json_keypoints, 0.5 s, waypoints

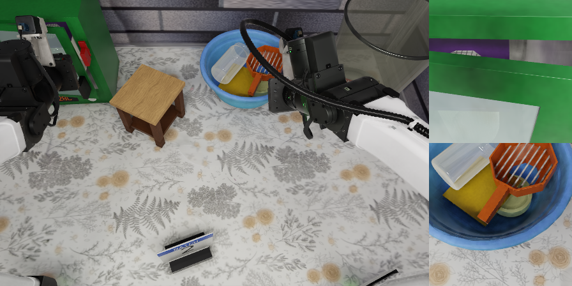R 416 -154 203, 70 11 -70, 16 -99 0, 0. L 487 327 214, 93 10 -34, 11 -99 0, 0. Camera -3 -2 709, 49 -2 -87, 0 -100 2
{"right": {"points": [331.7, -167.4, 287.5, 414.2, -143.9, 203.0, 417.3, -163.7, 202.9]}, "left": {"points": [374.5, 315.0, 255.5, 487.6, 317.2, 214.3, 485.5, 337.1, 214.4]}}

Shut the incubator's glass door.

{"right": {"points": [331.7, -167.5, 287.4, 414.1, -143.9, 202.9, 417.2, -163.6, 202.8]}, "left": {"points": [376.0, 315.0, 257.6, 489.7, 316.6, 218.2, 487.7, 336.5, 218.2]}}
